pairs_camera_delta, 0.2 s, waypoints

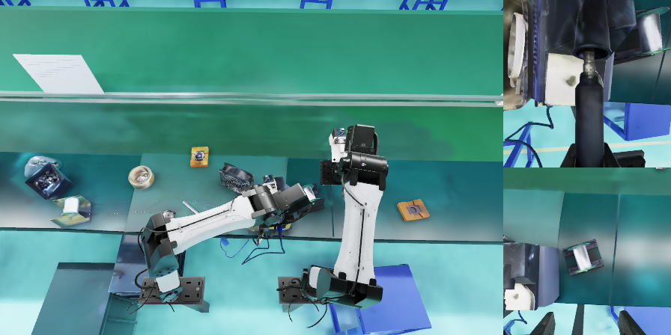R 233 17 779, -1 6 100, 100 -1 1, 51. L 84 151 838, 20 22 95, 97 -20 -16, 18. Camera 976, 0 -53 -85

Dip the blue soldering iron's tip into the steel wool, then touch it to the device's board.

R: position x=+0 y=+0 z=+0 rotation rx=-0.1 ry=-0.1 rz=+0.0 grip=-1 | L: position x=+4 y=+0 z=+6 rotation rx=+0.0 ry=-0.3 rz=+0.8 grip=-18
